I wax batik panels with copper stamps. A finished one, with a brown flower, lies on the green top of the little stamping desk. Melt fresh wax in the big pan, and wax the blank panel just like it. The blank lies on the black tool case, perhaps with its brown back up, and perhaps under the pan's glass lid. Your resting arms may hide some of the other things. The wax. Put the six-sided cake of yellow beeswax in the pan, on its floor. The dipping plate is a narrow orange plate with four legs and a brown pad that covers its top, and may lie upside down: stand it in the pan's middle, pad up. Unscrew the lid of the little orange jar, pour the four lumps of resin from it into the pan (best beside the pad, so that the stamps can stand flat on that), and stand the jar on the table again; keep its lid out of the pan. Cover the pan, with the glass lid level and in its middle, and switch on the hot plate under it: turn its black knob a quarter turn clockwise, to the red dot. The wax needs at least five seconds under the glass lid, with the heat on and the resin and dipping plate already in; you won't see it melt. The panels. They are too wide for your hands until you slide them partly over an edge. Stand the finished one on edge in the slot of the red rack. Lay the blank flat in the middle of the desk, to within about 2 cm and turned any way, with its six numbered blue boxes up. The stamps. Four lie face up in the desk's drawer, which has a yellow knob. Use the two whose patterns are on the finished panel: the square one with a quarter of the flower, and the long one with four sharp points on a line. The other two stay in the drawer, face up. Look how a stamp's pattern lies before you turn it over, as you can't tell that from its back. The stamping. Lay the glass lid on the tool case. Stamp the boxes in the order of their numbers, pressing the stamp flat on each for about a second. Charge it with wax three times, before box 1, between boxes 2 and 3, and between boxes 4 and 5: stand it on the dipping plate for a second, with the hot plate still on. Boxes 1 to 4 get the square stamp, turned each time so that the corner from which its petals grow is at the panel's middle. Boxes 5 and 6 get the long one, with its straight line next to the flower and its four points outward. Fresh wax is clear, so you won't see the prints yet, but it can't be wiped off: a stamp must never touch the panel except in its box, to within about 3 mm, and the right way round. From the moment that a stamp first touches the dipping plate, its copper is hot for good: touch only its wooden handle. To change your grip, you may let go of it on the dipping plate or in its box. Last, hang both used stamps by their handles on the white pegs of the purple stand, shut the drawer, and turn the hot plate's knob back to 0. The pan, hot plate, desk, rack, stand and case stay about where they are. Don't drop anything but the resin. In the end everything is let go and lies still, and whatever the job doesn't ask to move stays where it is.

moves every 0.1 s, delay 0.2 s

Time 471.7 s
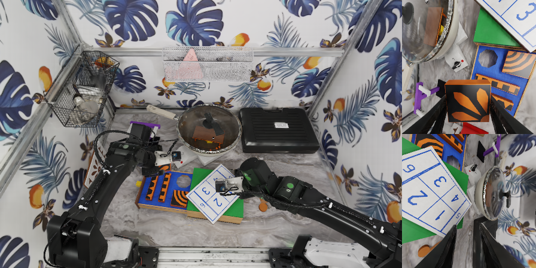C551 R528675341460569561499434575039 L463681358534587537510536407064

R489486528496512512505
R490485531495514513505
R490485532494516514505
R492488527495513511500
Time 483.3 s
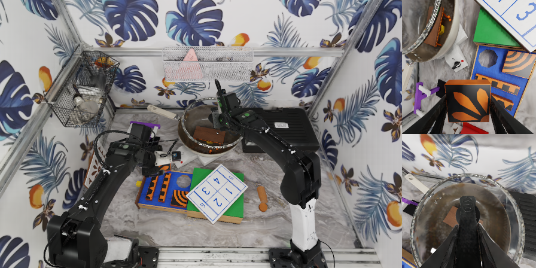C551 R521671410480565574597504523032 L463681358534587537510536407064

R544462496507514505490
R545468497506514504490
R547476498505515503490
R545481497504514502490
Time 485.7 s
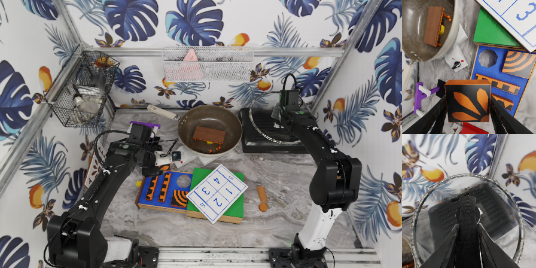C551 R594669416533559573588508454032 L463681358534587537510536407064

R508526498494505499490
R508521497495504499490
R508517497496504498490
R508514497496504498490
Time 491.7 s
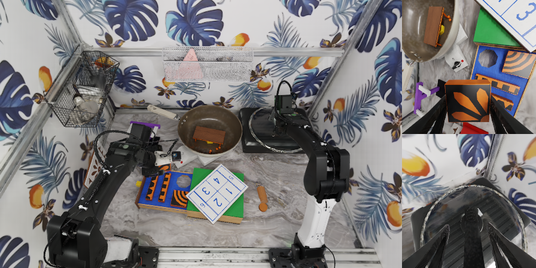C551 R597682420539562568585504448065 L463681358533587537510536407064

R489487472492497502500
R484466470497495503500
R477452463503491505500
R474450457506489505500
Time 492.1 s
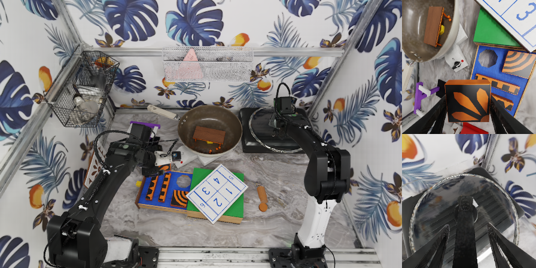C551 R597684414539568562586498449065 L463681358533587537510536407064

R476469452504489504500
R479485454502489503500
R481497459500490502500
R482503462500490502500
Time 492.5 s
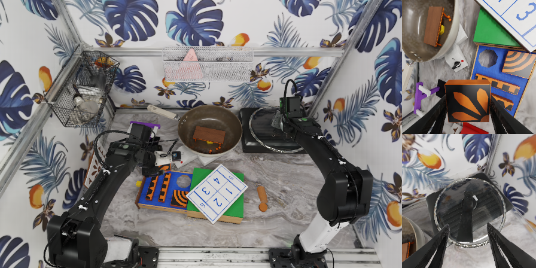C551 R590669400530565570590506456065 L463681358533587537510536407064

R482503463501490501500
R483503461501490501500
R484504461501491501500
R485506462501491501500
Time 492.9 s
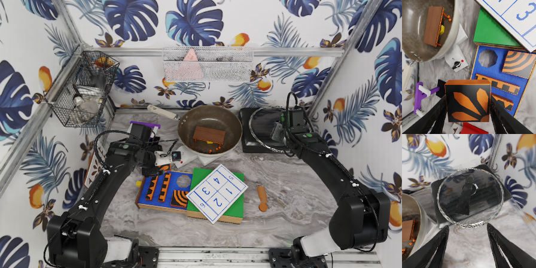C551 R586671386523566571593507464065 L463681358533587537510536407064

R485510462500491500500
R489507475500493500500
R489509475500494500500
R490513472499494500500
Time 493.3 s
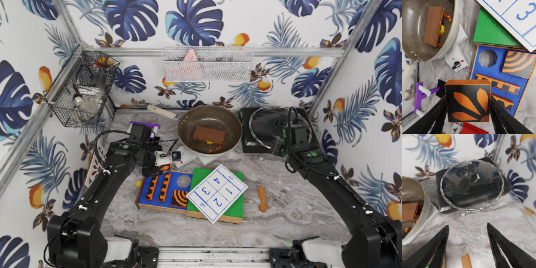C551 R582673373517566573595507471065 L463681358533587537510536407064

R489519463498493499500
R492512472499494499500
R493512472498495499500
R493517470497495498500
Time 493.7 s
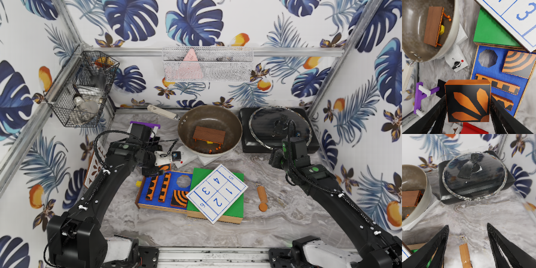C551 R579677363513566574597507477065 L463681358533587537510536407064

R492524461496494498500
R496519470496497498500
R499518471496498497500
R499521469496498497500
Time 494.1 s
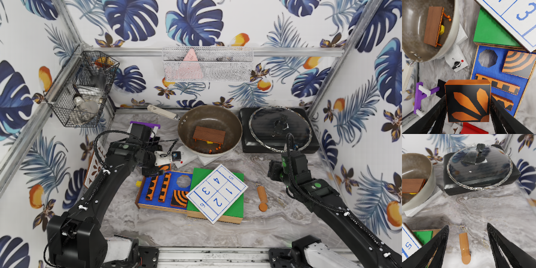C551 R576682353507566575598507484065 L463681358533587537510536407064

R498528461495497497500
R501521470496499497500
R502521472496500497500
R502524470495500497500
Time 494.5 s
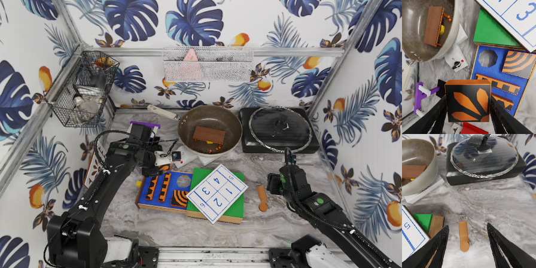C551 R574687343503566575599506490065 L463681358533587537510536407064

R500532463494499496500
R499534463494497496500
R498535466494497496500
R500533471494497496500
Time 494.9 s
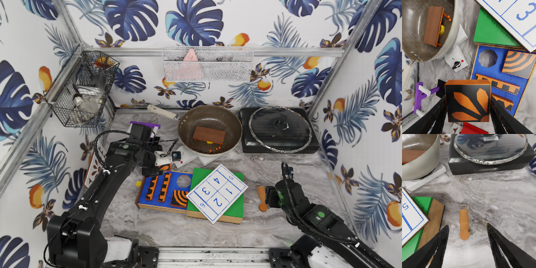C551 R571694334499568574600506496065 L463681358533587537510536407064

R495529488496496497500
R492522503500495499500
R488516512502494500500
R484511514502492501500
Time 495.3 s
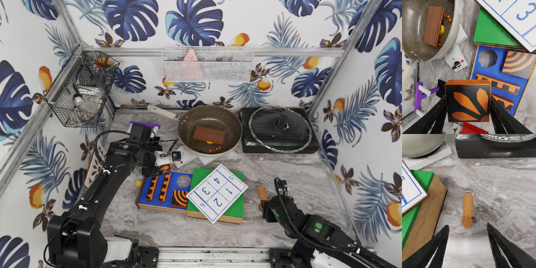C551 R568704327494571570600504504065 L463681358533587537510536407064

R488508510501494500500
R494508505499497499500
R500509501
R504510499497500498500
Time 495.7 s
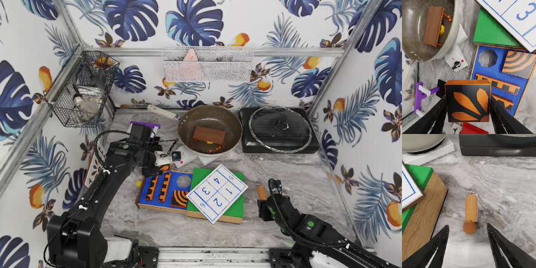C551 R565708329491570571600504508065 L463681358533587537510536407064

R505510498497500497500
R505510498496500497500
R505511497496500496500
R505510497496500496500
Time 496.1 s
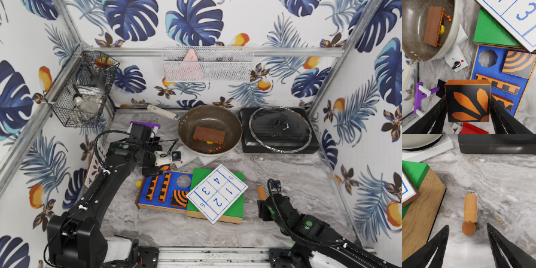C551 R566710330492571570600503508065 L463681358533587537510536407064

R503508497497500497500
R502505498498500498500
R502505499
R502504499
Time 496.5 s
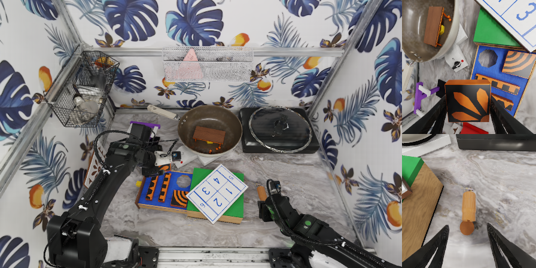C551 R567712329494572569600502507065 L463681358533587537510536407064

R502504499
R502504499
R502503499
hold
hold
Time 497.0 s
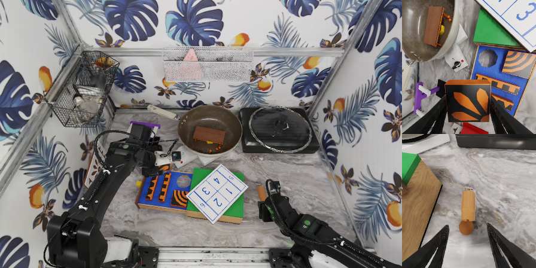C551 R567712329495573568600501507065 L463681358533587537510536407064

hold
hold
R494499508500500502500
R489498517501501505500
R488503524501502504500
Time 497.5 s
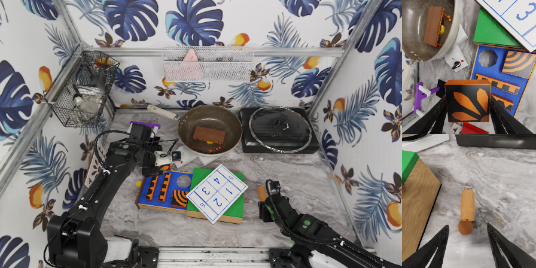C551 R567713329495573568600501507065 L463681358533587537510536407064

R488504528503501504500
R489504527504500504500
R491503524505500504500
R495504515503500502500
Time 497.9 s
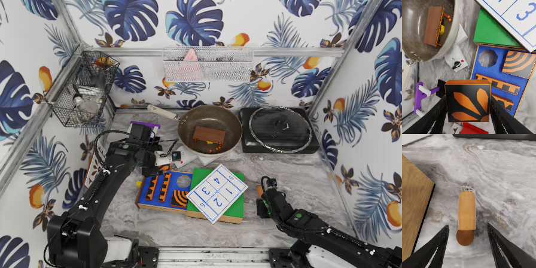C551 R567718333498577564600499504065 L463681358533587537510536407064

R499506508501500500500
R500504503
R500501502
R499498502
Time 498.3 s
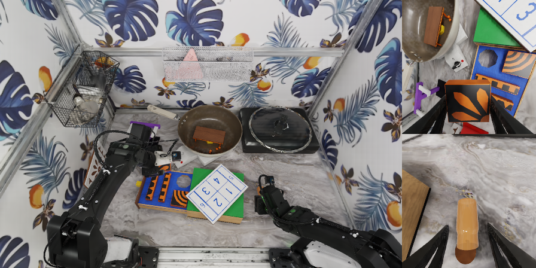C551 R567721337499577564600499503065 L463681358533587537510536407064

R499498502
R499498501
R498498501
R499499501501500501460
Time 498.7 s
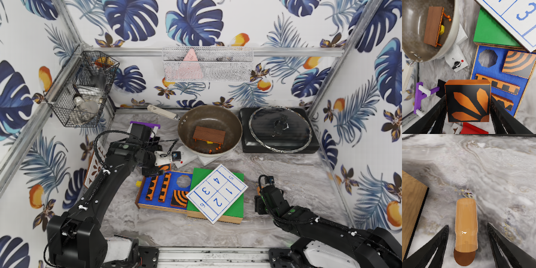C551 R567722337499577564600499503065 L463681358533587537510536407064

R499499501501500501460
R499499501501500501460
R499499500500500501467
R500499500500500500467
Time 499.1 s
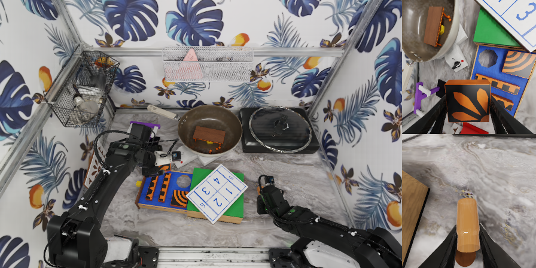C551 R567721337499577564600499503033 L463681358533587537510536407064

R500499500500500500467
R500492502504501502490
R500485503507501505490
R500478503509500506490
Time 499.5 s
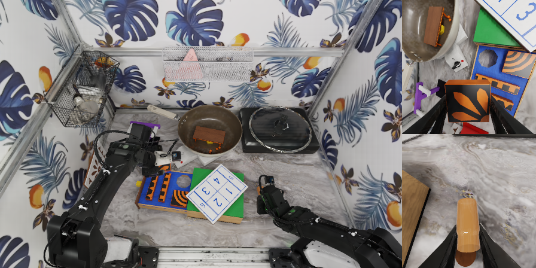C551 R567721338498576565600500503033 L463681358533587537510536407064

R501476502508499506490
R503484496499494499490
R504493490490489493490
R505494491484485488490
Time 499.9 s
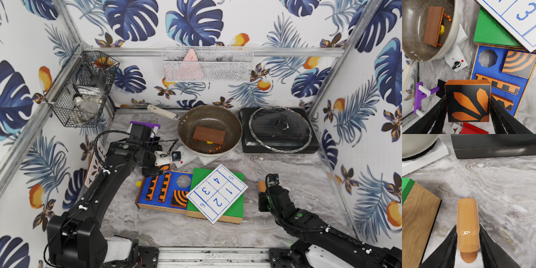C551 R566713340492568573600507503033 L463681358533587537510536407064

R505487495482483487490
R508488496481482486490
R510492494480481485490
R513496491479481484490
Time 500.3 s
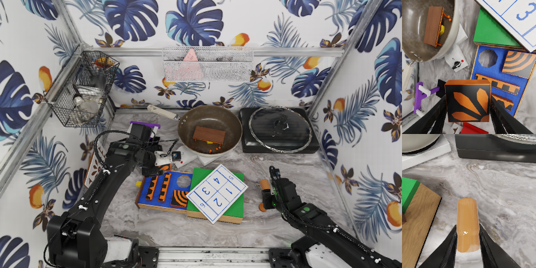C551 R569708340492575566599500512033 L463681358533587537510536407064

R514497491479481484490
R516496492479481485490
R518496493479481485490
R520496492479481485490
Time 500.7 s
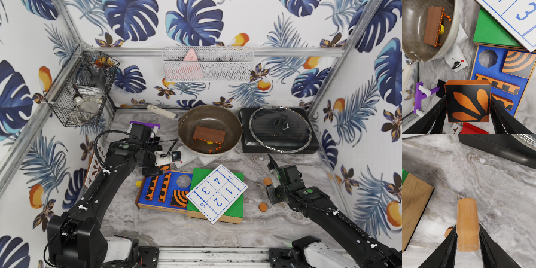C551 R574705341496587550596489527033 L463681358533587537510536407064

R521496491479481484490
R521497491479482485490
R522497491479482485490
R524497491479483484490
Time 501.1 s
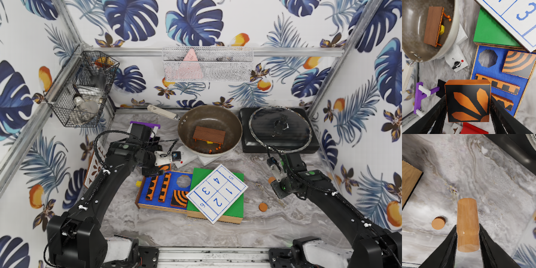C551 R580703342502594533588482544033 L463681358533587537510536407064

R526497491479483483490
R527496492479483483490
R529496491478483483490
R529496492478483483490
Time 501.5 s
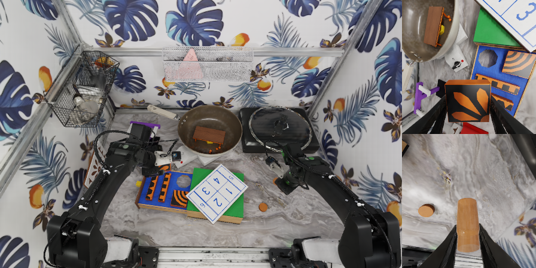C551 R586702343511598519578480559033 L463681358533587537510536407064

R529497491478482483490
R528497491478482483490
R529496491478483482490
R529495491478483482490
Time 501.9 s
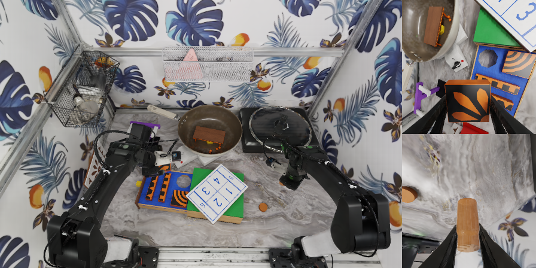C551 R593702344524597506565480574033 L463681358533587537510536407064

R529495492477483482490
R528496491477484482490
R527496492477484481490
R524496492478484481490
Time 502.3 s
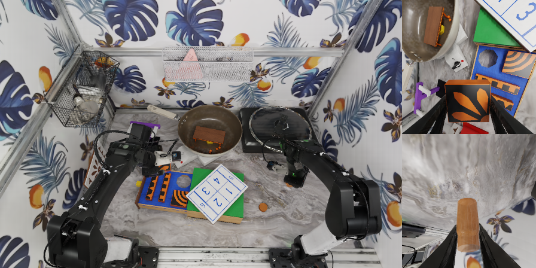C551 R600702345538592496549484585033 L463681358533587537510536407064

R522495493479484480490
R515502496483486484490
R509507498487489488490
R504507498491492492490
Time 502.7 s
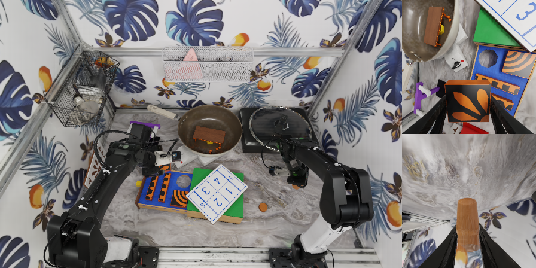C551 R607703345553584488536490593033 L463681358533587537510536407064

R502510496493495494490
R502512494493496495490
R501514493492497496490
R501513493492497497490
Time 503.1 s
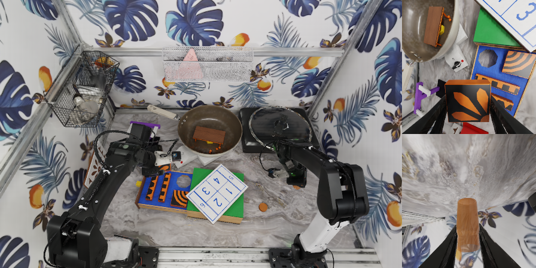C551 R608706347558581489530491595033 L463681358533587537510536407064

R501511493493497497490
R501509489492497497490
R502508486490498496490
R502507484488498496490
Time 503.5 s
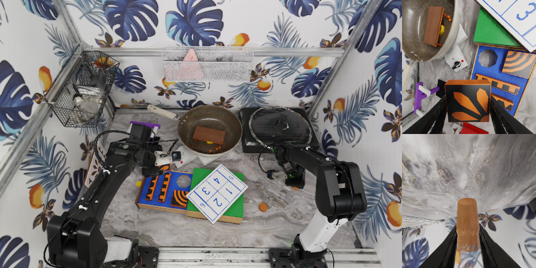C551 R608709347558580490529491595033 L463681358533587537510536407064

R502505486489498496490
R502503487490498497490
R502501488491498497490
R502501488491498497490
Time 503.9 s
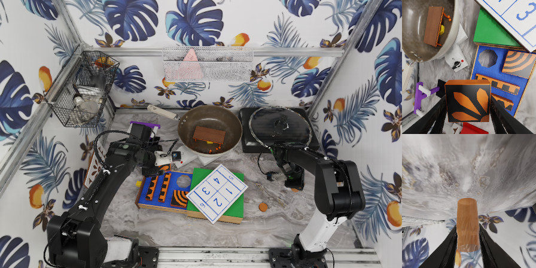C551 R608711346559580488529493595033 L463681358533587537510536407064

R502501488491498497490
R502501488491498497490
R502501488492498497490
R501499490493498497490
R501498493496499498490
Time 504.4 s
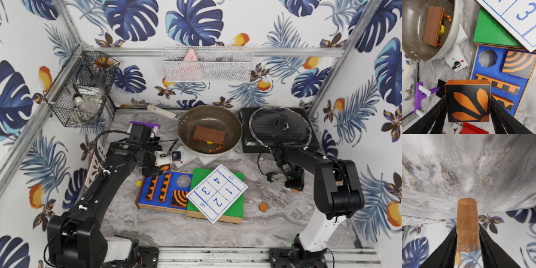C551 R608712345559579486529495596033 L463681358533587537510536407064

R501499496
hold
hold
hold
